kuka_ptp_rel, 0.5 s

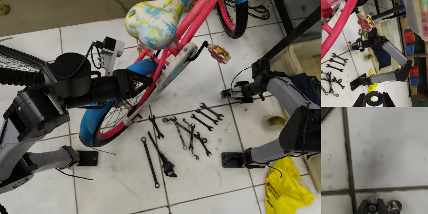R joints -3 103 64 -52 -16 -103, 302 -355 28, -2 28 -96, 99 16 3, 13. L joints -50 85 110 -50 17 -65, 224 44 440, 33 -85 -41, -15 -48 87, 22. Camera 64 10 881, 21 -1 -98, 1 -100 1

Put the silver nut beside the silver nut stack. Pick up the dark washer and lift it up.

R: PTP_REL {A1 0.04, A2 0.29, A3 0.21, A4 -0.26, A5 0.05, A6 0.10}
R: GRIP(8.5)
L: PTP_REL {A1 -10.65, A2 -4.10, A3 -13.83, A4 16.14, A5 -8.78, A6 -7.52}
L: GRIP(16.9)
